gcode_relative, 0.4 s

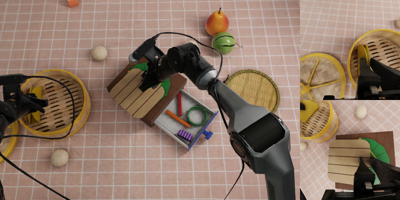R 431 7 99, 20 39 -90, 74 -66 -12, 25. L 391 368 74, 55 2 -84, 3 -100 0, 21. Camera 16 7 941, 38 0 -93, -5 -100 -2

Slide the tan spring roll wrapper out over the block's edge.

T1 G91 G1 X5.5 Y-4.8 Z9.7 A0.0 B0.0 C0.0 S24.4
T2 G91 G1 X1.0 Y0.1 Z0.0 A-0.4 B-0.1 C0.3 S30.3
